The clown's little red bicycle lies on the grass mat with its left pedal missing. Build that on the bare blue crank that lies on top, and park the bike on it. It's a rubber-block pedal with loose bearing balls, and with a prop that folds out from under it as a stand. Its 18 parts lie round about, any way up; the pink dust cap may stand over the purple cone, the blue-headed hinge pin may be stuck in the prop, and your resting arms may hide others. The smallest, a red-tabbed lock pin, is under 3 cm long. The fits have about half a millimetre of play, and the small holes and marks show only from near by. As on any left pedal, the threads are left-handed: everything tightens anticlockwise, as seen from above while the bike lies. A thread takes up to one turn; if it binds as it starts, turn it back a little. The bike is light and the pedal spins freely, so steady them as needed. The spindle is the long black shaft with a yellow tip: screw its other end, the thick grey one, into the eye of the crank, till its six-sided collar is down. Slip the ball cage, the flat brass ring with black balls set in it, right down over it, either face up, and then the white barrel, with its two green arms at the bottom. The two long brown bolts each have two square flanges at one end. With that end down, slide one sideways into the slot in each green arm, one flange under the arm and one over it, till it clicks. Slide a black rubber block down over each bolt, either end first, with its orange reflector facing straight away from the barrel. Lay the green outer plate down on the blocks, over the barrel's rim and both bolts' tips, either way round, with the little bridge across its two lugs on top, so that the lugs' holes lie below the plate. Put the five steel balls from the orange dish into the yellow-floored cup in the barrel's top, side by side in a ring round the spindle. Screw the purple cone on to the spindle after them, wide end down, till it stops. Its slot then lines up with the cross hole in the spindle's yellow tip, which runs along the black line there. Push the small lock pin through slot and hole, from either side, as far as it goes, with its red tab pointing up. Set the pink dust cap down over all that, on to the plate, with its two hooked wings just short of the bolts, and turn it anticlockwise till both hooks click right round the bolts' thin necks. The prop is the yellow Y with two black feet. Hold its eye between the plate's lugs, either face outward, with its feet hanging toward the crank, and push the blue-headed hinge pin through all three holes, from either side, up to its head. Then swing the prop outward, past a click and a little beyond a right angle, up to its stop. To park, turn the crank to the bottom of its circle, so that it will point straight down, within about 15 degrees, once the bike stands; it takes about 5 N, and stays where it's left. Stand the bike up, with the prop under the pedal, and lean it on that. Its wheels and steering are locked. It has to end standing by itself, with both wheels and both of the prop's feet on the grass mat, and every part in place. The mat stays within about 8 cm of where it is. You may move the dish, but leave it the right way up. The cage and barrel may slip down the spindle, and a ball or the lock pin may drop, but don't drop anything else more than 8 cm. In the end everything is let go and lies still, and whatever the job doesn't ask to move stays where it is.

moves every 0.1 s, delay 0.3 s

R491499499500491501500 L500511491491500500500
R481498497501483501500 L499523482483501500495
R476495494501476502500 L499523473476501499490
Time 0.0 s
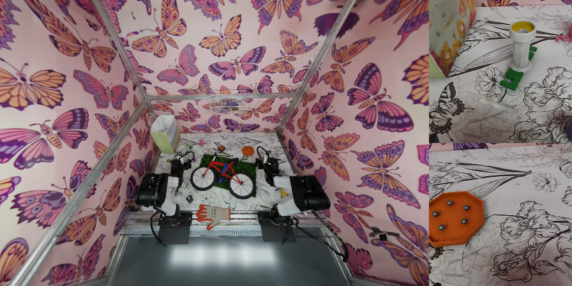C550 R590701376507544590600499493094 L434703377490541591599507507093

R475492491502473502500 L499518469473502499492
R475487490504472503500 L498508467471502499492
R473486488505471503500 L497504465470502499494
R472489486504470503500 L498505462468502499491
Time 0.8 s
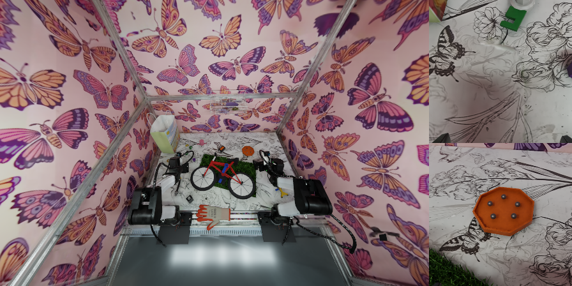C550 R582699373471542586595504530094 L434707365492573568600508503076

R475482489506470503500 L498499461471502498494
R475483487505470503500 L498499462471502498491
R475487485504470504500 L498501461470502498494
R476490484503471504500 L499502459469502499492
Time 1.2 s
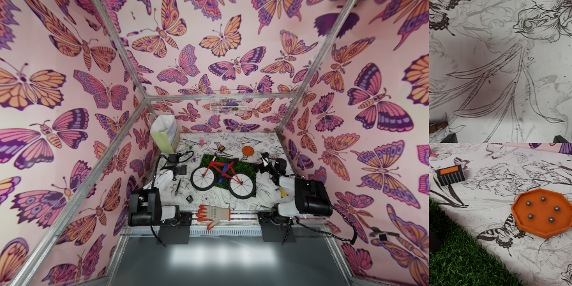C550 R576697369449539577584506553094 L433707356493588546600508499066

R477493482502471505500 L499501459469502499494
R477492481501471505500 L497499461469502499491
R478491481501471505500 L496497462470502499494
R477490479501471506500 L496497462470502498492
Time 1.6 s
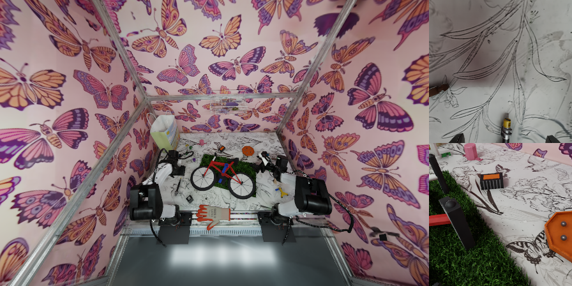C550 R570693367430534562568505574094 L432706349494597523600507496056

R477491476500471506500 L497497462469502498494
R478491476500473507500 L497497460468502498491
R479490477500475507500 L497497460468502499494
R483492479499481507500 L498495466475501499500
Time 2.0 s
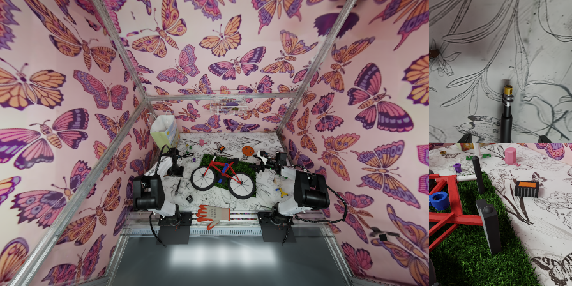C550 R565690365416531543547504588094 L431706342495600498600505493046

R485490483499483506500 L498493474483501500500
R486489487499484506500 L497491481489501500500
R488488490499487506500 L497491486492501500500
R488489489498488506500 L497492488493501501500
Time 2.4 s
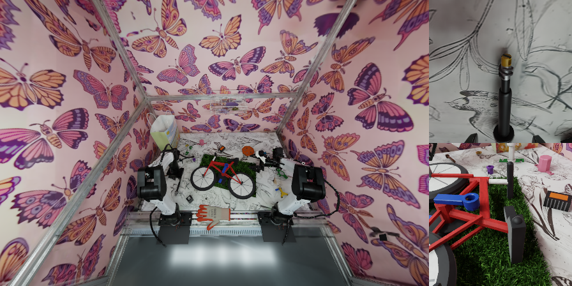C550 R561689362408529525527502596094 L431708336497597475600501491039

R489490487497489506500 L497493489494500501500
R489489491497489506500 L497495489494500501500
R488490491497488506500 L498496491495500500500
R488490490497488506500 L499498494497500500500
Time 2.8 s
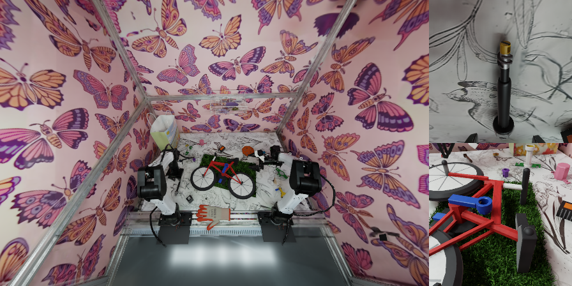C550 R559687362405528516516499599094 L431707334497596472600501491039

R488490490496488506500 L500499497
R491490489495492506500
R494490489494496506500
R496491489494498505500
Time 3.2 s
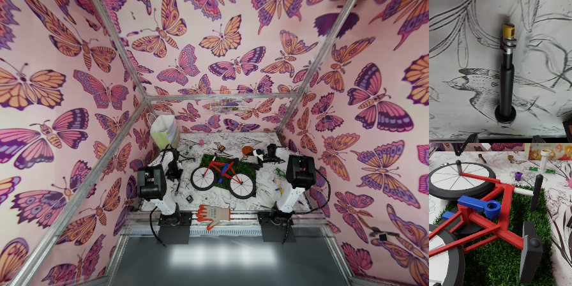C550 R556686363404528504503496600094 L430705332496595468600501491039

R496492493494500505500
R496492494494500505500
R496492495494500505500
R497493495494500504500
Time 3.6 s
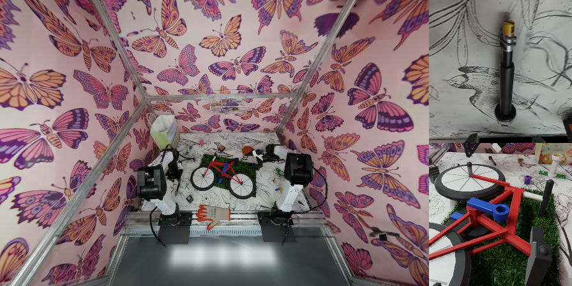C550 R555686362404527499498495600094 L430705331496594467600501491039

R498495497495500503500
R499498499497500502500
hold
hold
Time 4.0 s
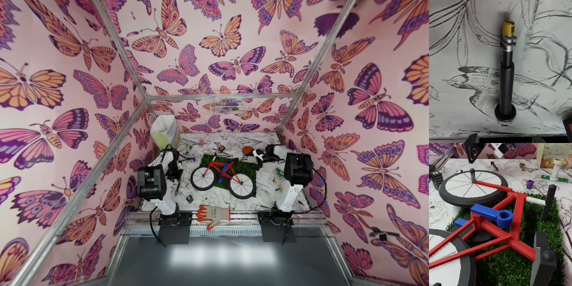C550 R554684361403524498498498600094 L430705331496594467600501491039

hold
hold
hold
L500507504502500501500
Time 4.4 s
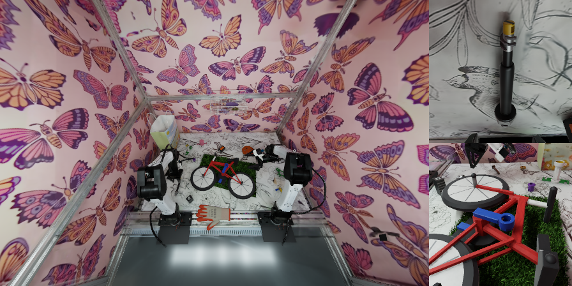C550 R554684360402522498498500600094 L430705331496594467600501491039

L500514506504500501500
L501522500503501501500
L501526494
L501522493
L500518495500501501500
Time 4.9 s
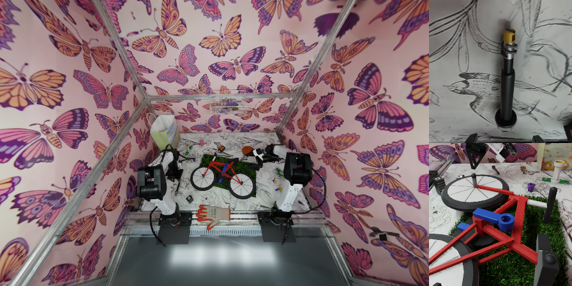C550 R554684360402522498498500600094 L430707332496595469600501491039

L499515497
L499514496
L499513495499500501500
L500511496
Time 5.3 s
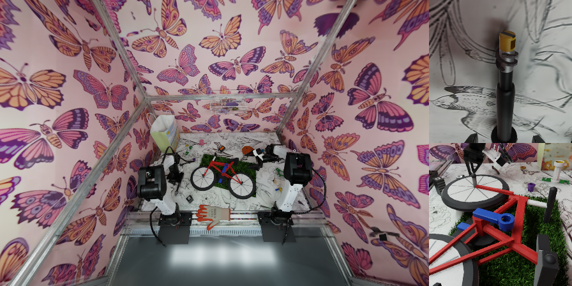C550 R554684361402522498498500600094 L431713329496595469600501491039

L499511496
L499511495
L499512494498500500500
L499510496
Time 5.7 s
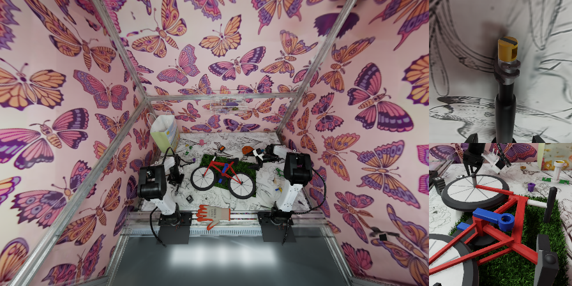C550 R554684361402522498498500600094 L431716328496595469600502491039

L499508497
L499505498
L499504497
L499503497
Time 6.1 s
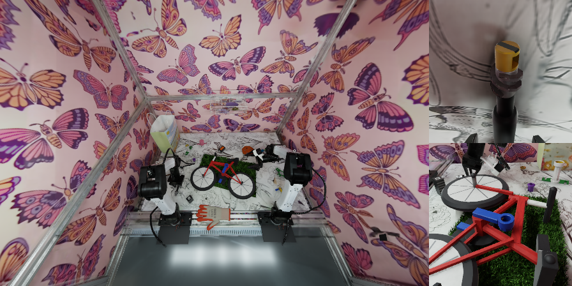C550 R554684361402522498498500600094 L431719327496595469600502491039

L499503496
L499502497
L499502498
hold
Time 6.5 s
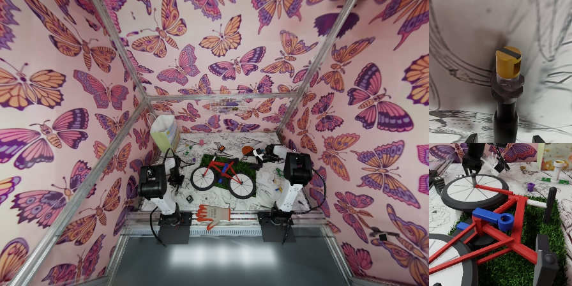C550 R554684361402522498498500600094 L431719327496595469600502491039

hold
hold
hold
L500500500500500500462
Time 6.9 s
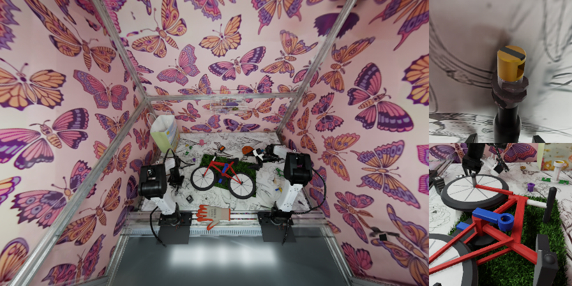C550 R554684361402522498498500600094 L430720326496595468600501491039

L500500500500500500462
L500500500500500500483
L500499499500500500489
L500499499500500500489
L500499499500500500489
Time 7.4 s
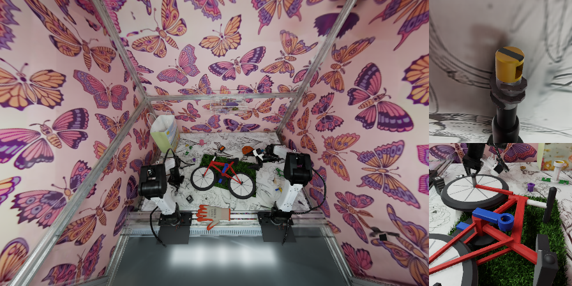C550 R554684361402522498498500600094 L430720326495595468600502491012

L500499499
L500499500
hold
L500499500
L502492495497500500490
L503484491495501499490
L512475501500503494490
L520467514506504490490
L529462531514506485490
L536461539518508482490
L541462537518510480490
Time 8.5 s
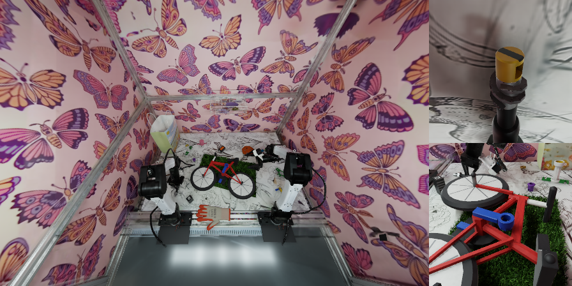C550 R554684361403522498498500600094 L431717325496594465599500490013

L543463535517511479490
L545461532517511478490
L545458531518512478490
L546455528519513478490
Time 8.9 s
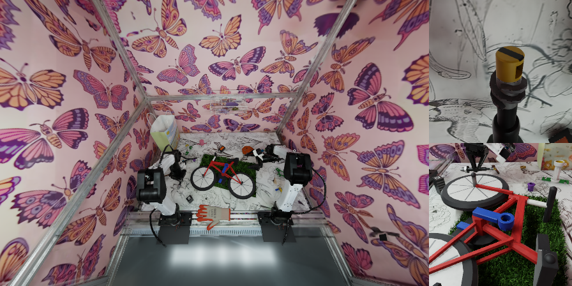C550 R554684361403522498498500600094 L437709334505598479598491483013

L547451527519513478490
L547449524519514478490
L547447522520514478490
L547446520521515478490
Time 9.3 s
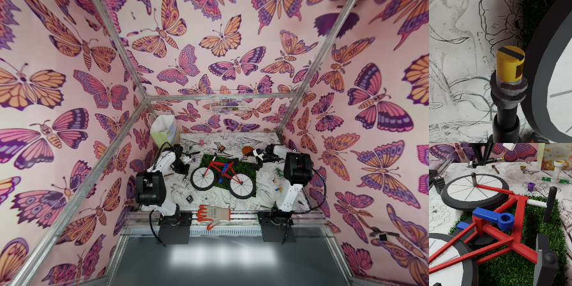C550 R554684361403522498498500600094 L449699344523597494592477468013

L547444519522516478490
L548446523523516478490
L548449526524517478490
L550456529525517478490
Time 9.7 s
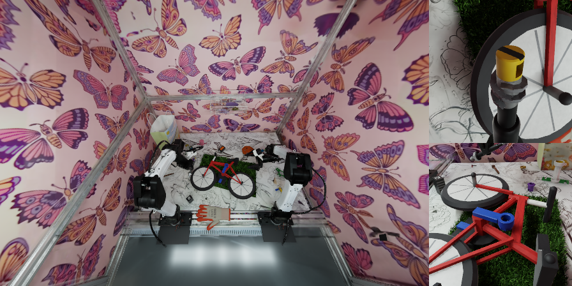C550 R554684361403522498498500600094 L460687349538592504582468452013

L551460533527517477490
L540468527522513481490
L541472528522514481490
L545476529522516481490
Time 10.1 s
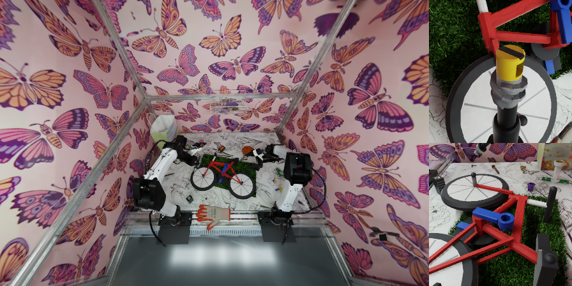C550 R554684361403522498498500600094 L471678354553584511569465437013

L552481529523519479490
L556483526523521478490
L555484521523521478490
L554482518523521477490
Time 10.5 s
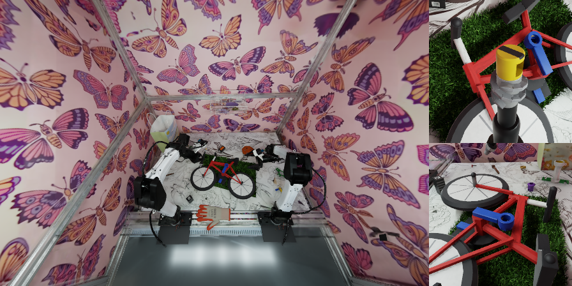C550 R554684361403522498498500600094 L481675360565574517557468424013

L552480513523522477490
L551479509523522477490
L549479504523523477490
L548479500523523477490
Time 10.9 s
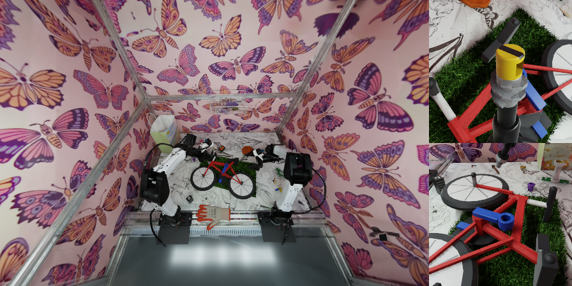C550 R554684361403522498498500600094 L494676364578561514538472412013

L546481495522524478490
L544483491521524478490
L534483491517519482490
L528487490516517483490
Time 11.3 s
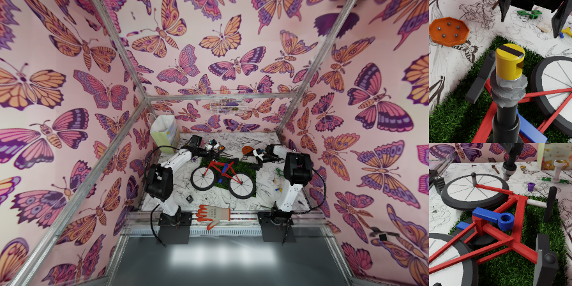C550 R554684361403522498498500600094 L507676365588547507518481403013

L524489490514515485490
L523492490513515486490
L519492492511512488490
L515493493509510490490
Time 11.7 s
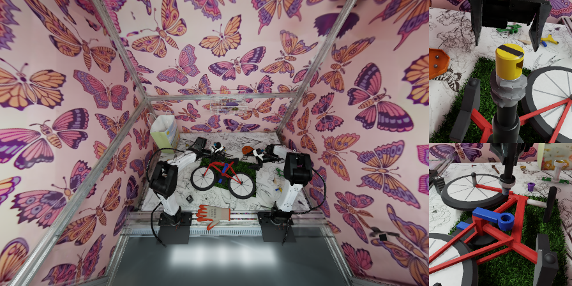C550 R554684361403522498498500600094 L516677363593536498502490401013

L511493494508508491490
L509495496507507492490
L508497496506506493490
L508498496505506493490
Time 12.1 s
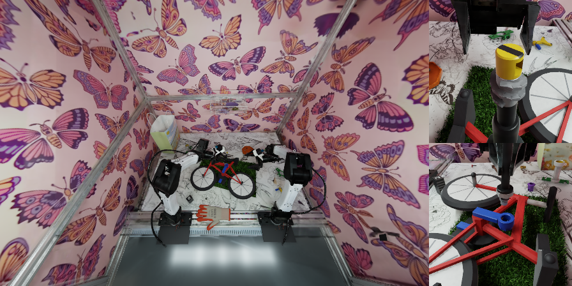C550 R554684361403522498498500600094 L519679361595532494495495400013

L508497496505506493490
L508496496505506494490
L508493496505506494490
L508490496505506494490
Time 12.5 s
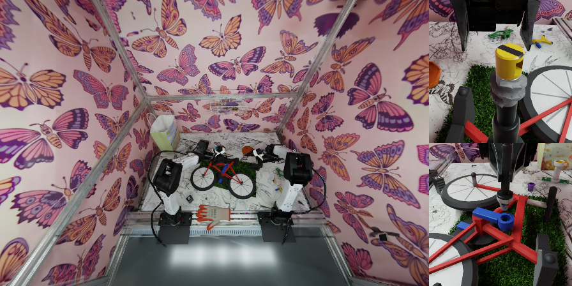C550 R554684361403522498498500600094 L519682361595531494495496400013

L508490496505506494490
L508490496505506494490
L508490496504506494490
L507490497504505494490
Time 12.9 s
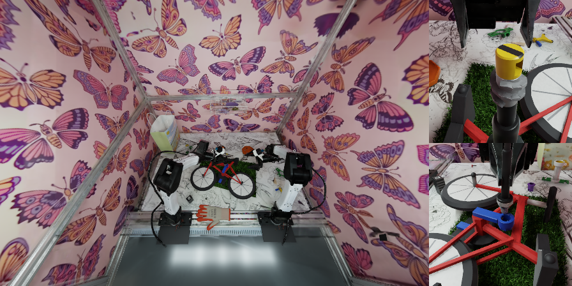C550 R554684361403522498498500600094 L519683361595531493494496400013

L505491499503503495490
L502492500503502497490
L501495501
hold
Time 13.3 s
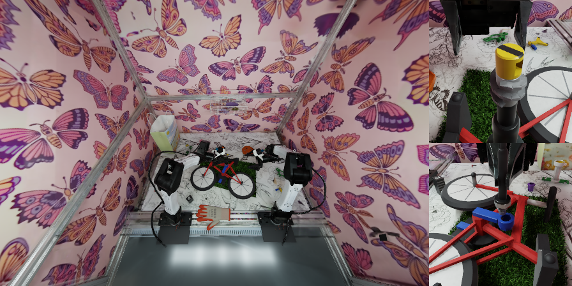C550 R554684361403522498498500600094 L521682360596528490490498401013

hold
hold
hold
hold
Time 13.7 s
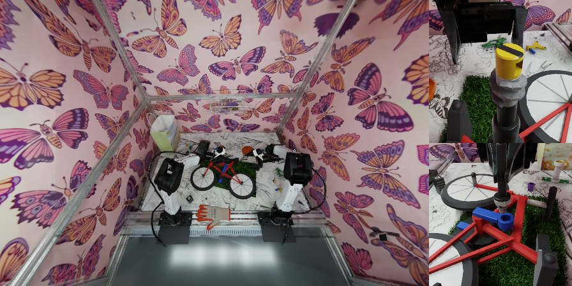C550 R554684361403522498498500600094 L521681360596526489488500401013

hold
L500502500
L500502500
hold
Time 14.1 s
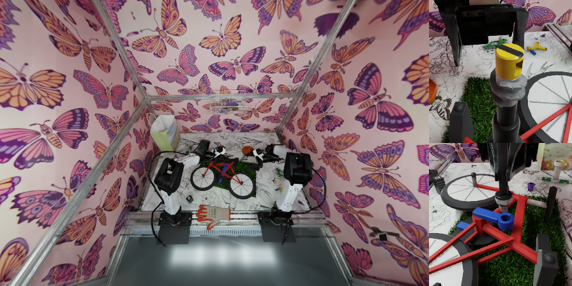C550 R554684361403522498498500600094 L521680360596525489488501401013

hold
L499503502
L499504503
L498506505500498501490
L498506506
L499505505
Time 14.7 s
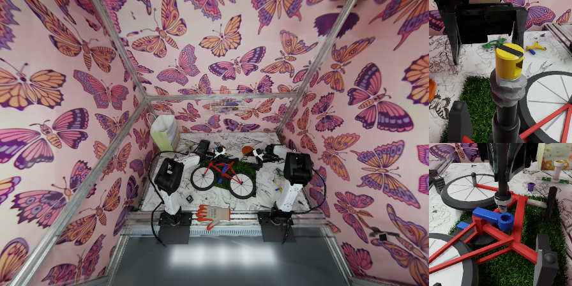C550 R554684361403522498498500600094 L521681360596526489488500401013

L499505505
L499503504
L500501504
L500500504
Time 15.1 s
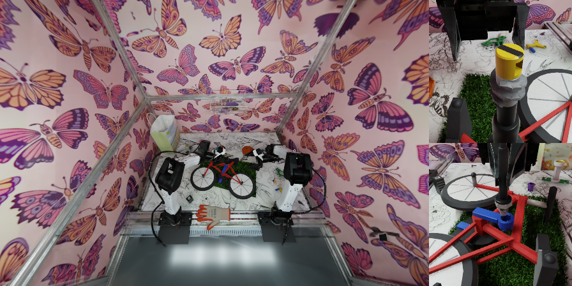C550 R554684361403522498498500600094 L521682360596526488488499401013

L499500504
L499500504
L500500504
L499500503
L499500503
hold
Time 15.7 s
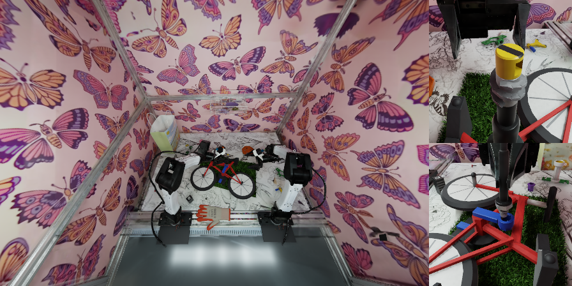C550 R554684361403522498498500600094 L521683360596526488488499401013

hold
hold
hold
hold
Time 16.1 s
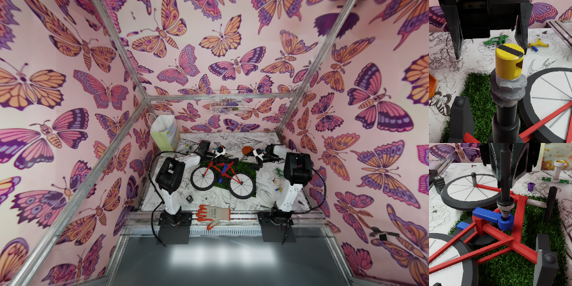C550 R554684361403522498498500600094 L522683361596526489489500401013

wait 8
L500500499
L501500498
L501500498
L502500497500501501490
L502500497
L502500497
L502501497
L502502496
L502502496
L502502496
L501501497
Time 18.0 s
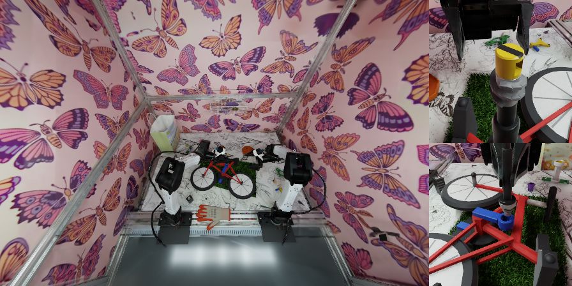C550 R554684361403522498498500600094 L521682362596527490489501401013

L500501498
hold
hold
hold
hold
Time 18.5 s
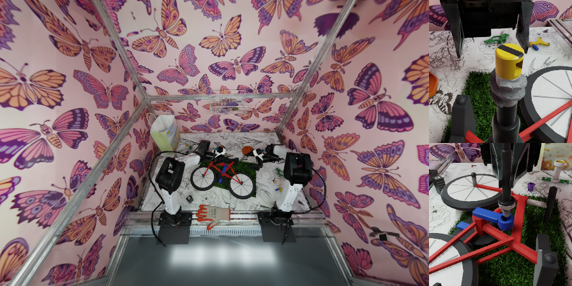C550 R554684361403522498498500600094 L521683361596527490489500401013

L500500500
L501501500501500499490
L501503500
L501506500
L500509500
L500513499
L499516498
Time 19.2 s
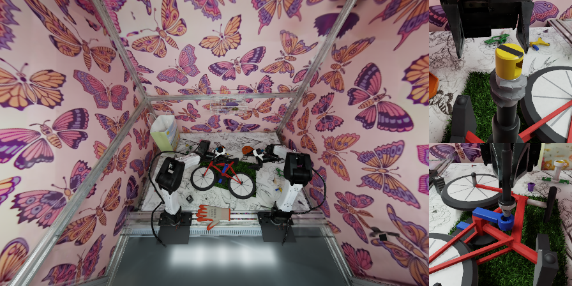C550 R554684361403522498498500600094 L521683361596527490489501401013

L499517497
L499515497
L499513498
L499513498497499502490
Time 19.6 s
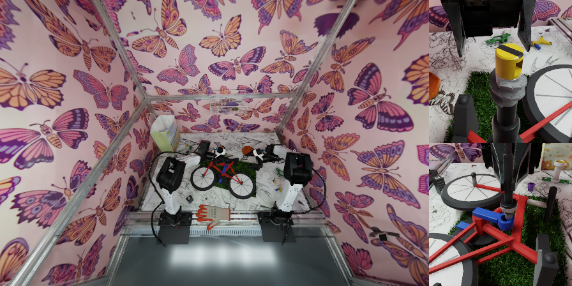C550 R554684361403522498498500600094 L521684362596527490489502401013

L499514498497499502490
L499513498497499502490
L499514498497499502490
L499513498497499502490
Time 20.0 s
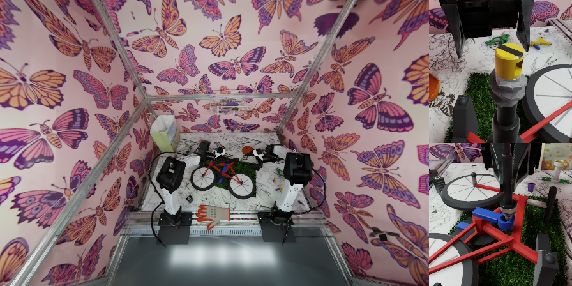C550 R554684361403522498498500600094 L522684362596526490489503401013

L499513499497499502490
L499511499497499503490
L499508500497499502490
L499508500497499502490
L499508500497499502490
